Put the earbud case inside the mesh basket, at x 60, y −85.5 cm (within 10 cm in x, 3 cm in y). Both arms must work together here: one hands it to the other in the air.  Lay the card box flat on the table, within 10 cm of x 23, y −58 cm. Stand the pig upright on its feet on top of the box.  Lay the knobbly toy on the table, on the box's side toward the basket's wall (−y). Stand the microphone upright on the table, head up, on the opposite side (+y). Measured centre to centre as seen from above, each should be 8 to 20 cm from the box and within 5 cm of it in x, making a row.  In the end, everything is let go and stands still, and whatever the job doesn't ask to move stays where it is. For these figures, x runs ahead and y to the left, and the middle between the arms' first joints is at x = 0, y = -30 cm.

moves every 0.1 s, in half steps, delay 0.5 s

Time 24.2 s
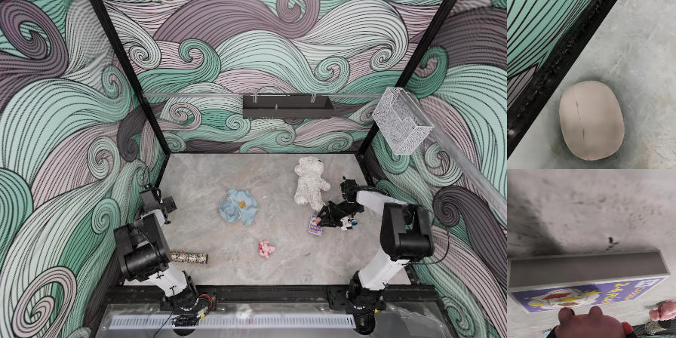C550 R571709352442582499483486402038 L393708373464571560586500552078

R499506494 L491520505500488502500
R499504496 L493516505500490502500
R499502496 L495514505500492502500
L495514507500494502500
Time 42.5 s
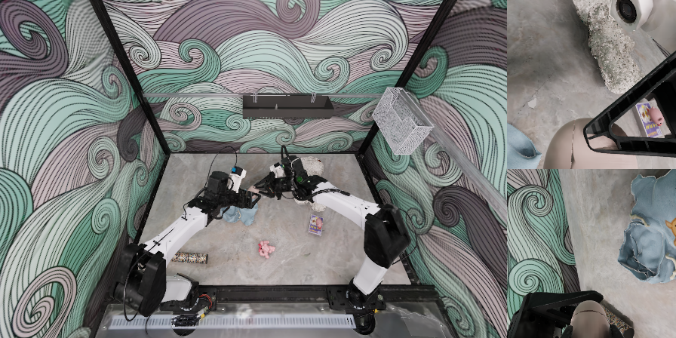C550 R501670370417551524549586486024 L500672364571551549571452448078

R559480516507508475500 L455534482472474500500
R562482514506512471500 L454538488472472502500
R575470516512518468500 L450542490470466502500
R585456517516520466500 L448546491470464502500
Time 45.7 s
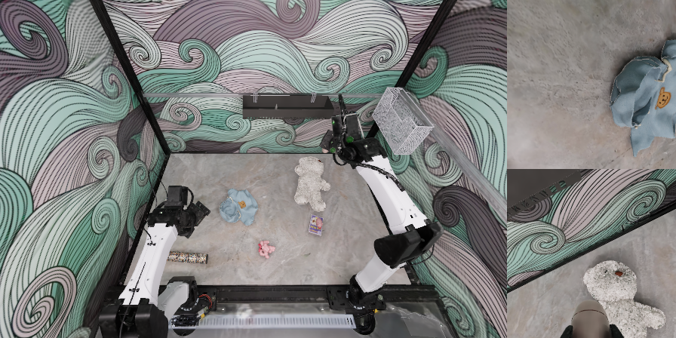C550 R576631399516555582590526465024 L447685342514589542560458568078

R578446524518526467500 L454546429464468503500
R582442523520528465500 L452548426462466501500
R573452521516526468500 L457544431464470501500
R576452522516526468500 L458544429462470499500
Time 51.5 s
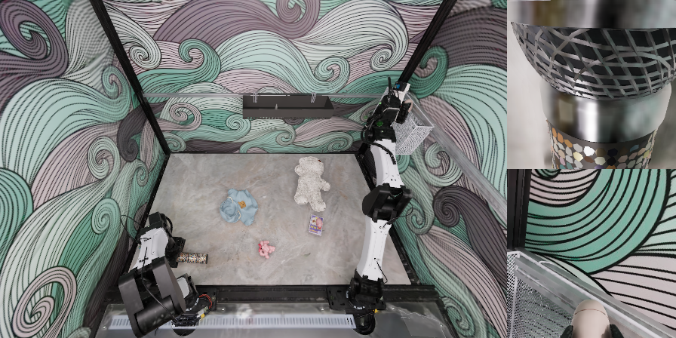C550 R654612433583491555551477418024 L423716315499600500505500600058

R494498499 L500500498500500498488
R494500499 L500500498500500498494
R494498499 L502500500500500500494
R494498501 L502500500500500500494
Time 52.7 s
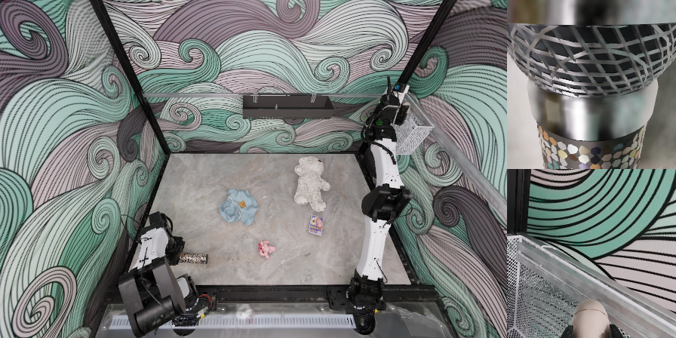C550 R653615432583497555553477418024 L424716316499600500506500600040

R500500502502500500514 L500488500
R500500502502500500513 L502474500
R500500502502500500508 L503446504
R506502499 L503420508502504502500
R508502499 L513408535513514508500
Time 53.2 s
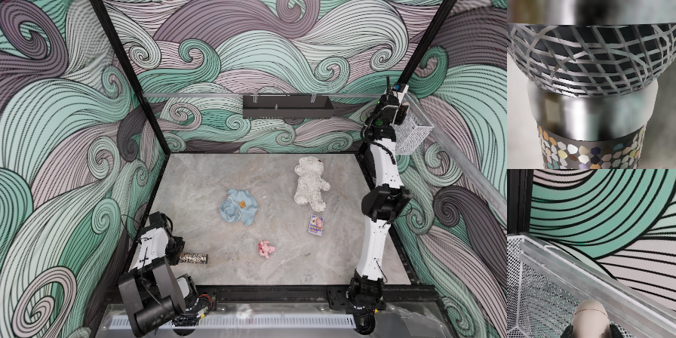C550 R652615432583497555553477419024 L424716316499600500506500600040

R506504499 L527412549518524512500
R504504499 L532432542515524510500
R491502493 L531442548516524514500
R480500486 L528444559520526517500
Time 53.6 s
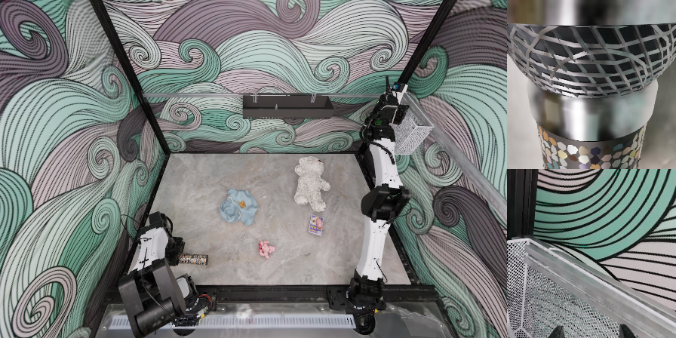C550 R651614433583496556554478419036 L424714315500600499506501600040

R482494484 L519452552520520515500
R465484466 L517448564527520519500
R448476454 L520444574531524520500
R452474456 L515446569529520518500
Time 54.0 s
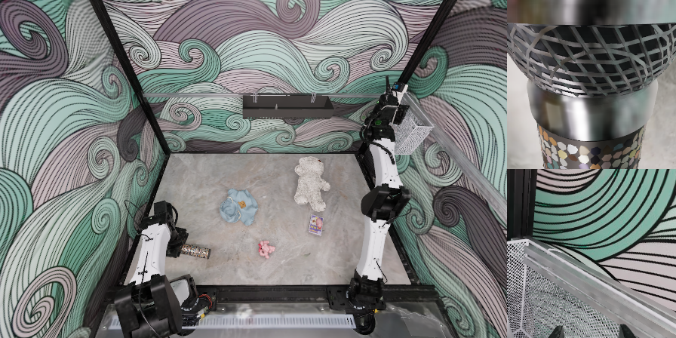C550 R652614433583496556554478418036 L429703321497600506519495598040

R443472451500500502500 L512446573531518518500
R436464442502498502500 L509448571531516518500
R426462427503498504500 L518446576531520518500
R441450437506498503500 L511450567528514514500
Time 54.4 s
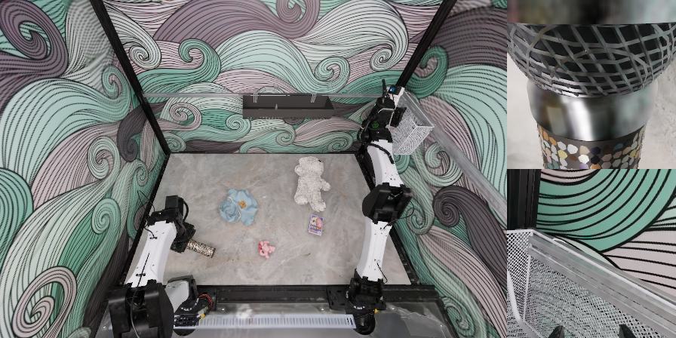C550 R649617432583496556553477419036 L435700326494599511534492594040

R444456441505496507505 L511448571530516514500
R446480441497496510505 L514446573530518516500
R437508438487494512500 L521440580532524516500
R447506449489494510500 L516444575532518514500
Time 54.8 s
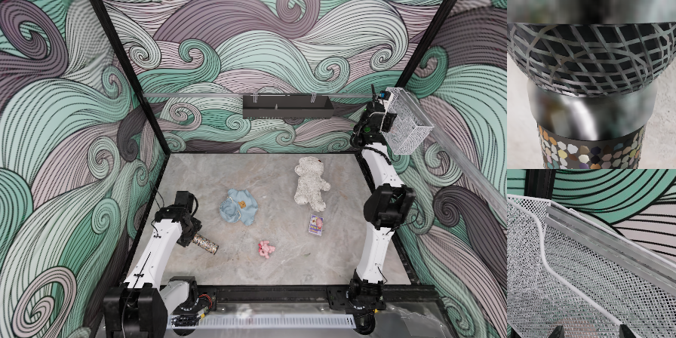C550 R640622428583502556554471421036 L439696332490598519547487587040

R445510451487492510500 L514442575532520514500
R447516447483492512500 L518440576534522516500
R438526440478492515500 L525434585537526517500
R449514448483492512500 L520436578534520514500
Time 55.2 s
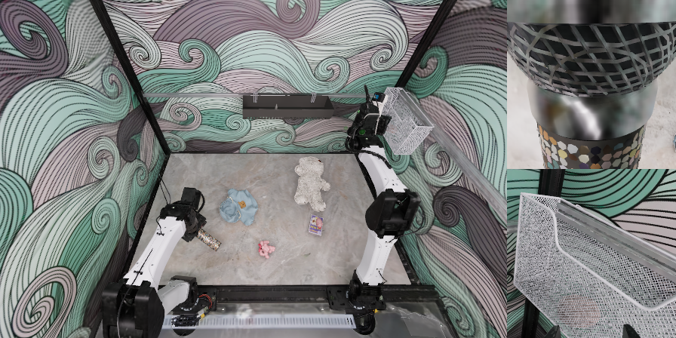C550 R630621422581505559557472423041 L442694337488596526556485582040

R448518444483492512507 L519434580536520513500
R450528440479494513507 L521432582536522513500
R439536437476492513500 L528428587538526515500
R449522446481492511500 L525430579536520511500
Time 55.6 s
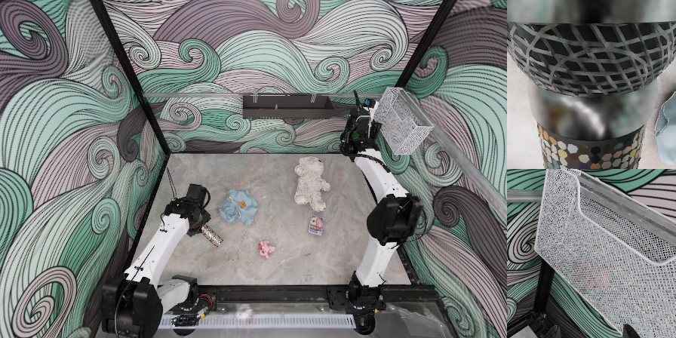C550 R621626417577514562563469429041 L445691343487594533565483574040

R452524444481492511500 L525428579538520511500
R452528440479492513500 L527424581540522513500
R441534437476490515500 L532420589542526513500
R448524444481492513500 L527422581540520511500
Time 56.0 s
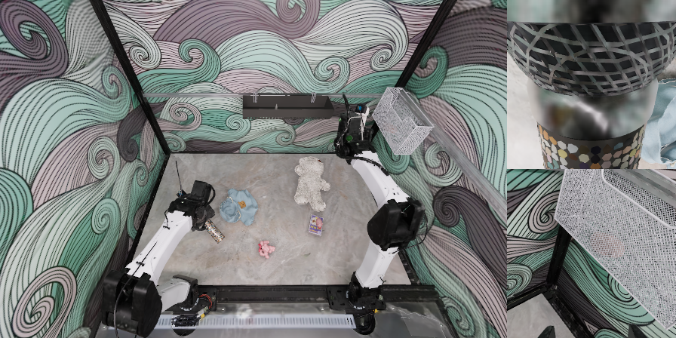C550 R612632412573524564568466435047 L449689349488591540574482565040

R450526442479492513507 L527420583540520511500
R451526438479492513507 L531416585542522511500
R443530433476490515500 L536412592544526512500
R454518442481492513500 L531416583541520509500
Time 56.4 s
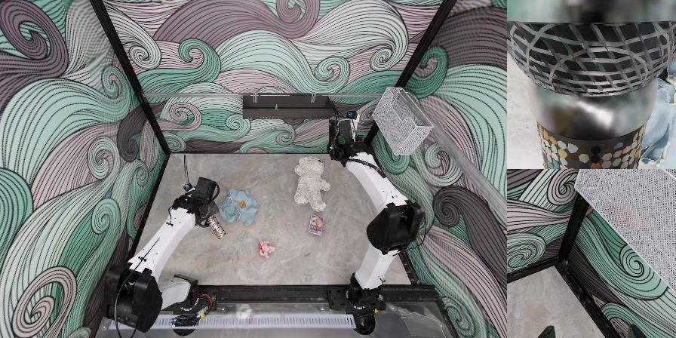C550 R603638407569534564572464441047 L453686354489588546582482554040

R455520437479492513500 L531412583541522509500
R455522435480492515500 L533408584543522508500
R444528429476490515500 L540404592546526510500
R457516437481492513500 L535408582543522506500
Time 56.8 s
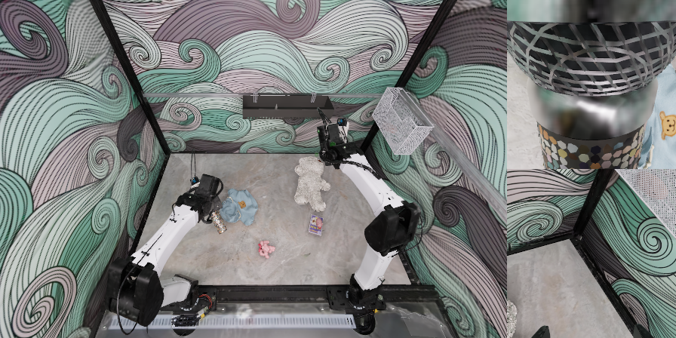C550 R594645402564544563577463448054 L456684360491585553588482543040

R459520433479492513507 L527414567539514503500
R461524431478492513507 L519420554536508499500
R449532422476490513500 L516422548534504496500
R461524431479492509500 L516424546532502496500
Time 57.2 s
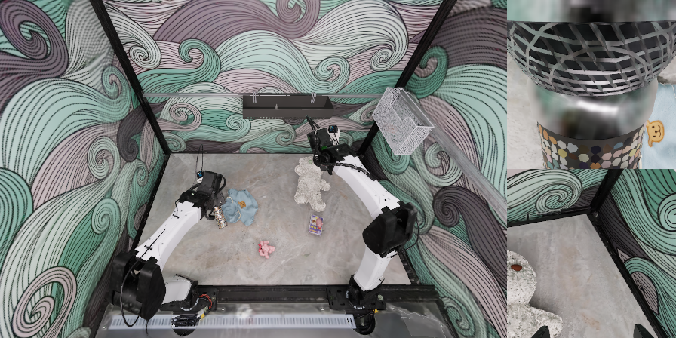C550 R585651397558554562582463456054 L459681366494581558594485532040

R462526428477492509500 L516426544531502494500
R464526426477494511500 L515432540529500494500
R457532419473492512500 L508450531524500497500
R468522428477492509500 L505466520516498498500
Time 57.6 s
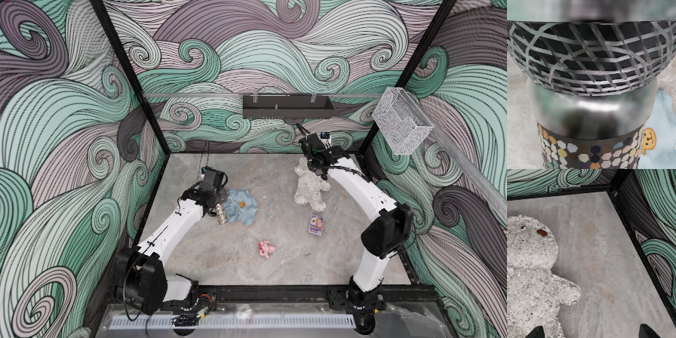C550 R576656391551562560586465463061 L461680369495578562596487524040

R468522426477492509506 L500478512510498499500
R469526421475494509506 L499484506506498499500
R458530413473492512500 L500490502
R470522425477492509500 L500496500
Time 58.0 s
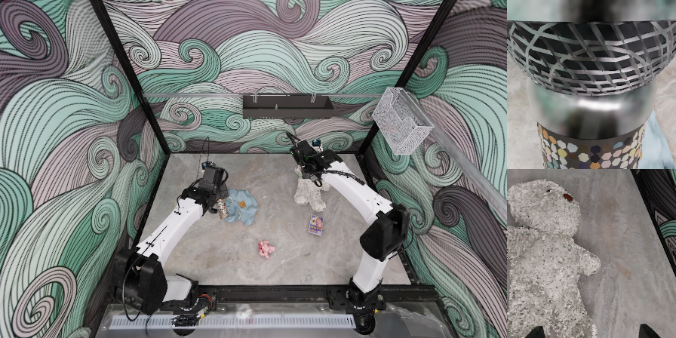C550 R567662384544570556590467471061 L463674373497573568596483521040

R474522423477494507500
R473522421477494509500
R464526412473492510500
R474518423477492507500
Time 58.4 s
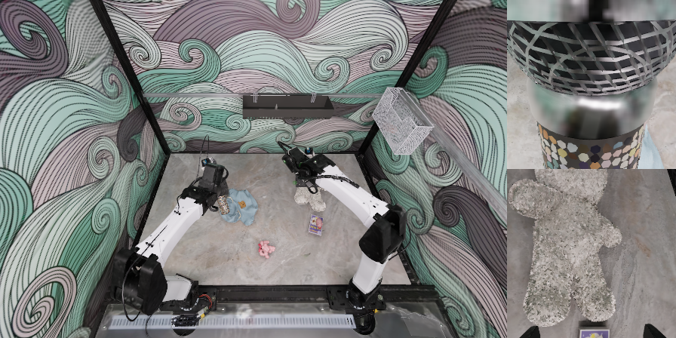C550 R559668377538577552593469478066 L463671375497570572596482521040

R476518423477494507506
R477524418475494507506
R468530409473492508500
R480518422476492505500
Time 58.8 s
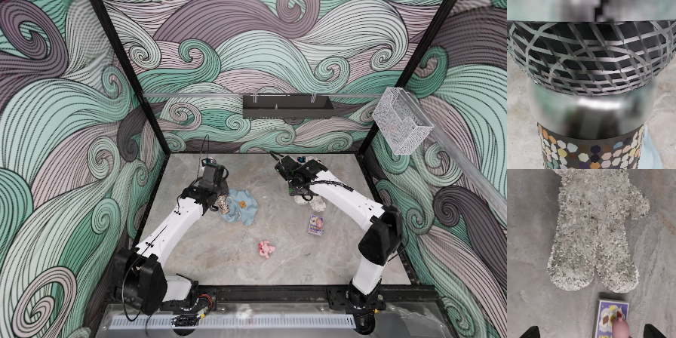C550 R552674369531583546595473485066 L463671376497569572596482521040

R478516424477492507500
R476520423477494507500
R468528411473492508500
R476518425479492507500
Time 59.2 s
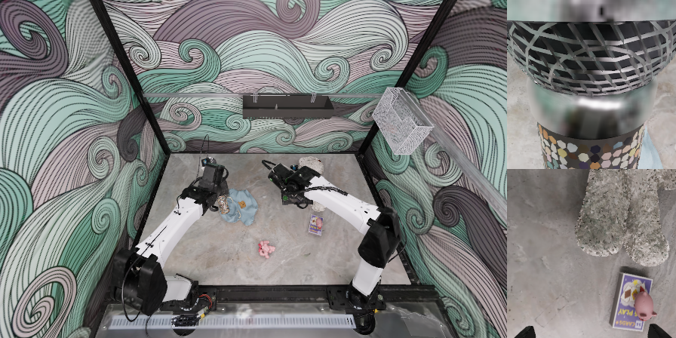C550 R545678363526588541597476490072 L463671375497569572596482521040

R474520429477494507507
R472522427477494507507
R463530418475492507500
R474526429476492505500
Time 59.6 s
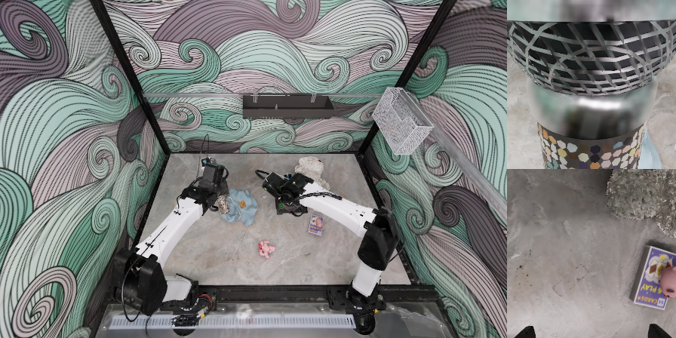C550 R538685353519593533598481498072 L463671375497569572596482521040

R476530428474492503500
R472536429474492503500
R469542421472492504500
R474538429474492501500
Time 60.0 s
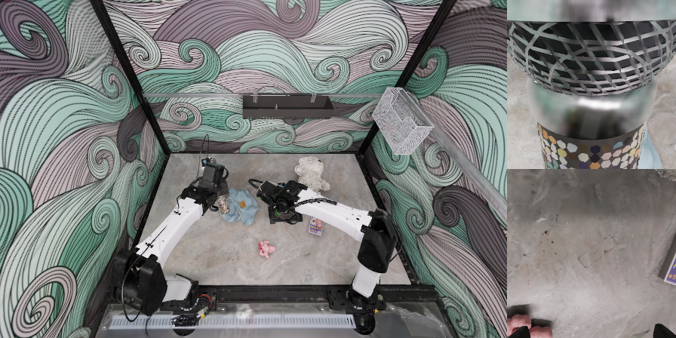C550 R530689345512596526599487504078 L463671375497569572596482521040

R481534436476494499506
R489528445478496499506
R491526447479494497500
R495526448479494497500
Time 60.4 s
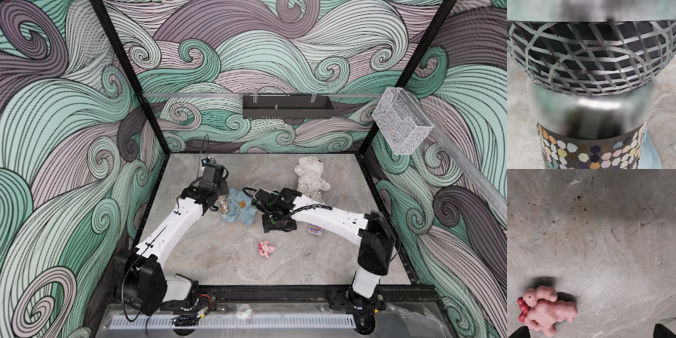C550 R523693337505598519599493509078 L463671375497569572596482521040

R500522454481496494500
R506518457483496494500
R509516460485496494500
R509516462485496492500
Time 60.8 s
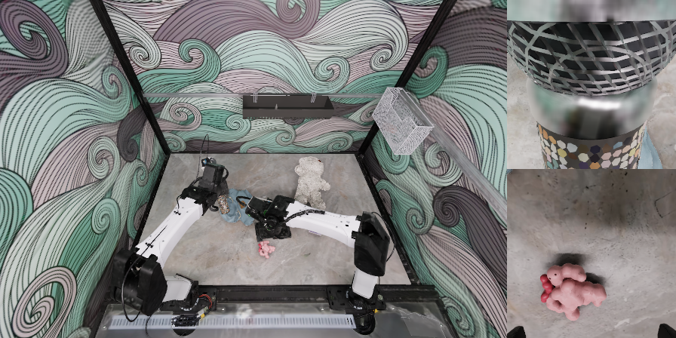C550 R517697330500599512599499513084 L463671375497569572596482521040

R509516462485498492500
R509516462487498492500
R512512466487498492500
R516508472489498491500
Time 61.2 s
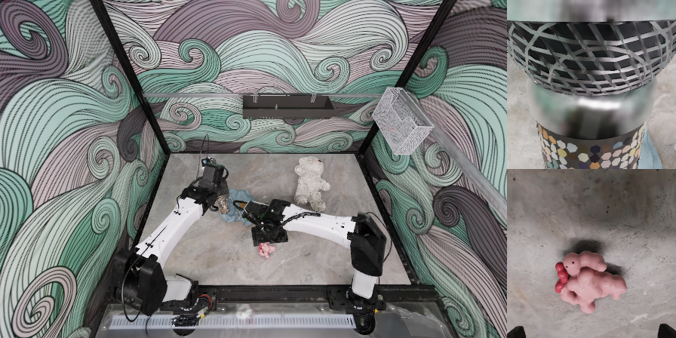C550 R514699326497600508599502516084 L463671375497569572596482521040

R521508475489498489500
R523508477490498489500
R525508477490498489500
R525508477490498489500
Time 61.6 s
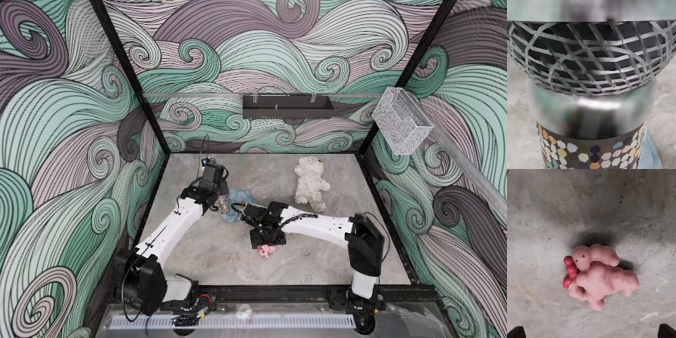C550 R512701324496600506599504516084 L464671375497569572596482521040

R523506479490498489500
R518502484493498491500
R513500488495498493500
R507500495
hold
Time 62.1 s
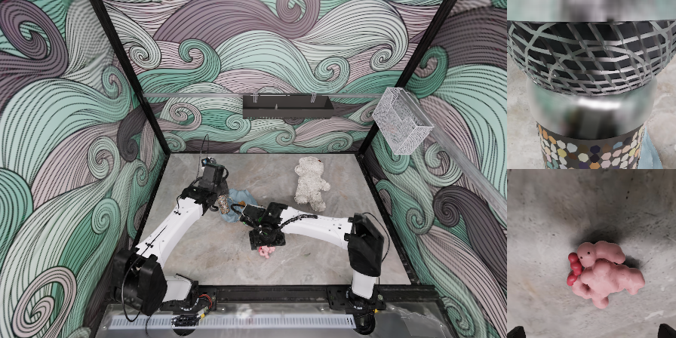C550 R511701323495600504599504516084 L463671375497569572596482521040

hold
R496496503
R496496503
R496496503
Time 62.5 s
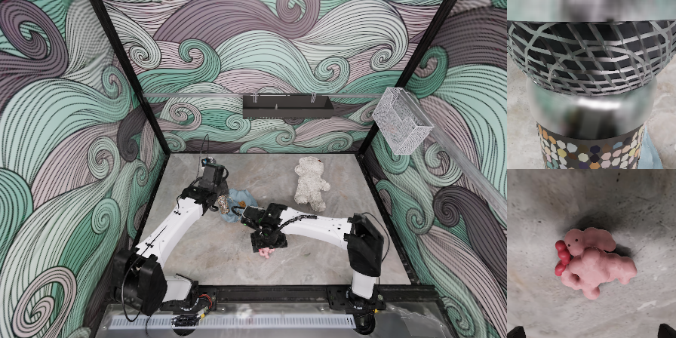C550 R514702321499600501599501517084 L463671375497569572596482521040

R496496503
R496496503
R496496503
R496496503
R496496503
R496498503
R496498503
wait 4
R499526510500500500505
R500546516500500500505
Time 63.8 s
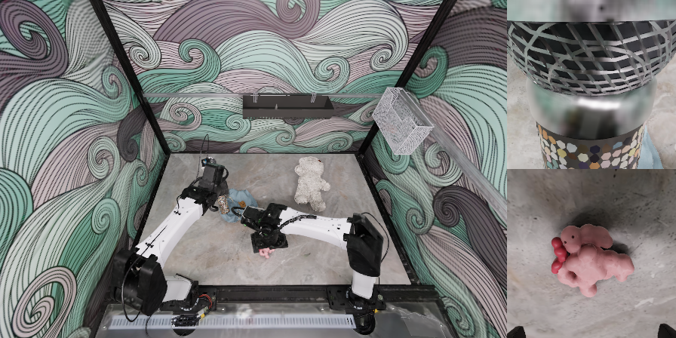C550 R514702321500600501599500517084 L463671375497569572596482521040

R501560520
R506560517
R506552515
R506544511
R507540507
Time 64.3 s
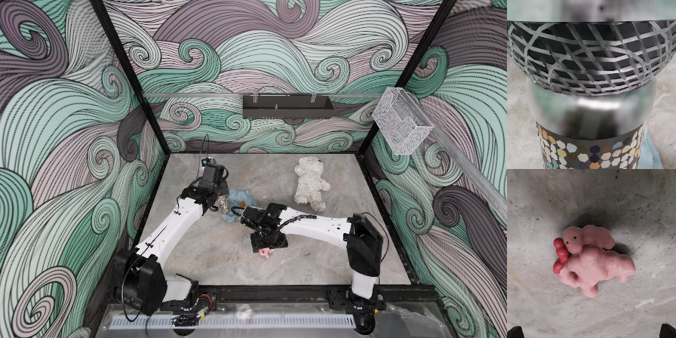C550 R513702321499600501598501518087 L463671375497569572596482521040

R509534505
R511532505
R511532505
R513534504
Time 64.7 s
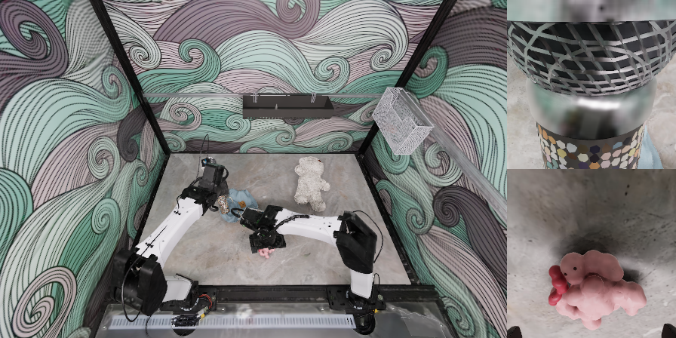C550 R513709323499600501598500518089 L463671375497569572596482521040

R512534502
R512532502
R512524502
R514520500
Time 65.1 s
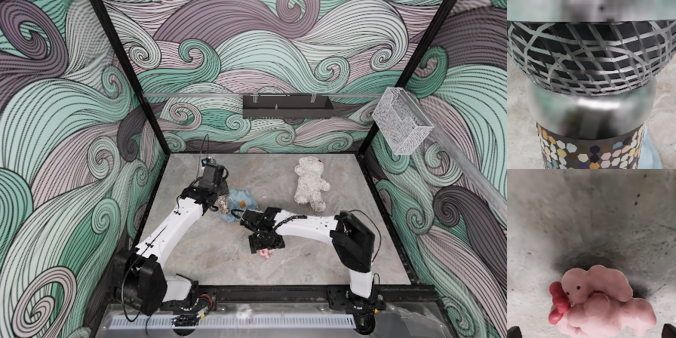C550 R512713324498600501598501519089 L463671375497569572596482521040

R514516500500504498495
R516516500499504496495
R514514500499504496491
R512512500500504498491
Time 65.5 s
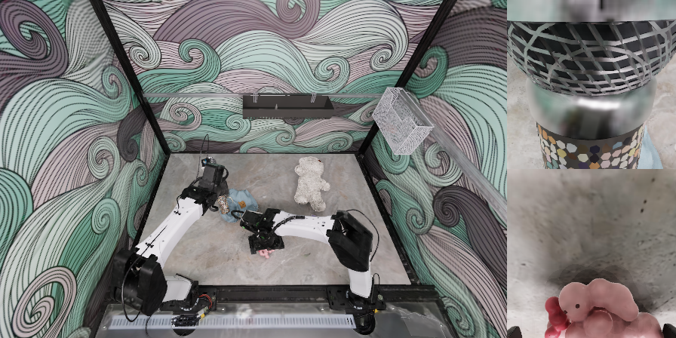C550 R512715324498600501598501519089 L463671375497569572596482521040

R512510500500502498491
R508508501500502498491
R502502502500502500491
R500500502500502500491
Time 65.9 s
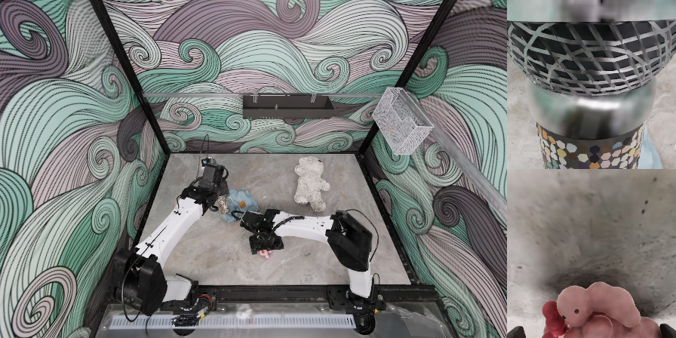C550 R512716324499600501598501519083 L463671375497569572596482521040

R502498502500502500491
R502500502500500500491
R502500500500500500495
R502500500500500500495
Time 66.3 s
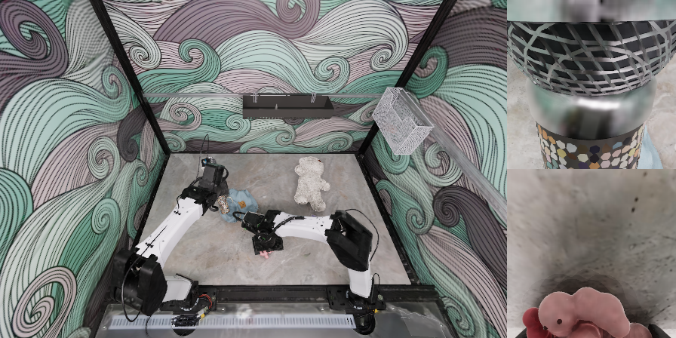C550 R513718324500600501598500518069 L463671375497569572596482521040

R502500500500500500495
R502498500500500500506
hold
hold
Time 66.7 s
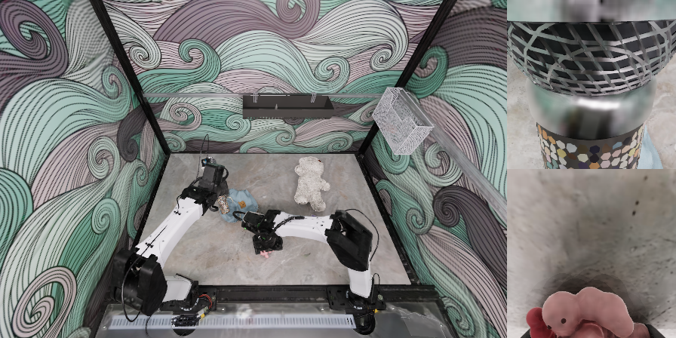C550 R513718324499600501598501518065 L463671375497569572596482521040

R502486500
R502474500
R504448499 L519480491508510501500
R506422501 L540462481517518504500
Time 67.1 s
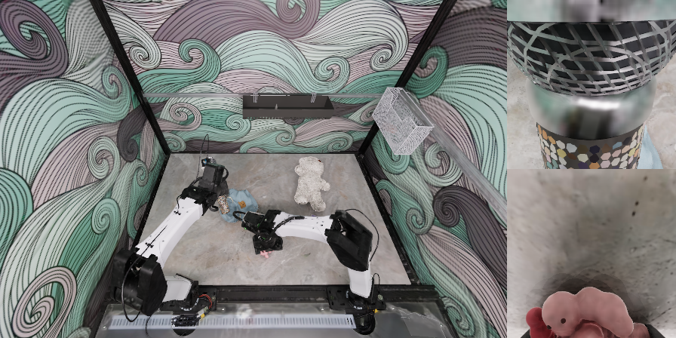C550 R513718324499600501598501518065 L463671375497569572596482521040

R527410508502496502500 L549452475521522505500
R547410518503492504500 L545456478523522507500
R565422520503488504500 L532472486519516510500
R579442518502484500500 L529484488518514512500
R586460511500480498500 L531490488518514512500
R588470511500478498500 L533488488520516512500
R586470511500478500500 L533484488523516509500
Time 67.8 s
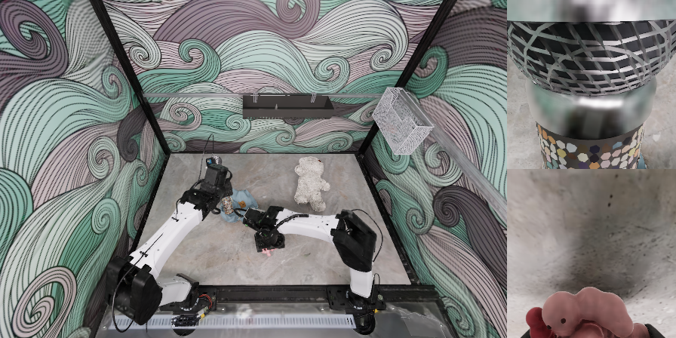C550 R516711325500600500599500517065 L470664372505564577597480510040

R584468509502478500500 L535482489523514507500
R582468507502478502500 L535484491525514507500
R583472503502480502500 L539488493525514507500
R585474503502480500500 L542494494525514505500
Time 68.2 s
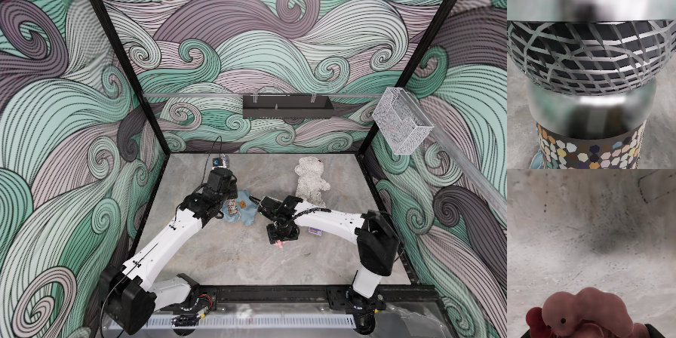C550 R529703329499600501598501519065 L477659369512558581598482499040

R585476501500482500500 L544494494525512505500
R583480503500482500500 L548496498527512503500
R585484505500486500500 L550498497529512502500
R583488503500486500500 L552500499528512500500
